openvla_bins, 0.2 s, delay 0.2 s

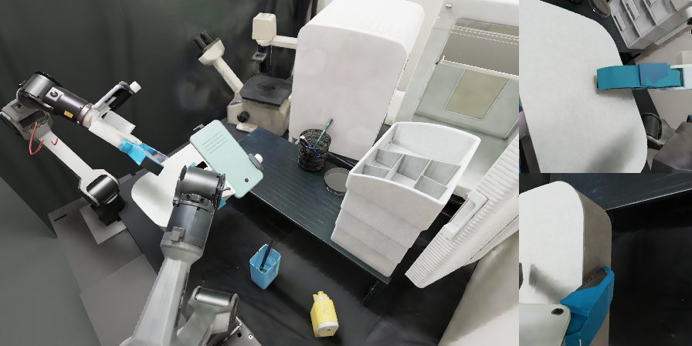R -133 34 725, -9 5 100, 65 76 2, 96. L -218 -8 712, 84 49 24, 22 9 -97, 122. Camera 789, 0 -69 -72

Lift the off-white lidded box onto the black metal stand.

133 121 137 127 127 127 197 134 121 141 130 124 129 251
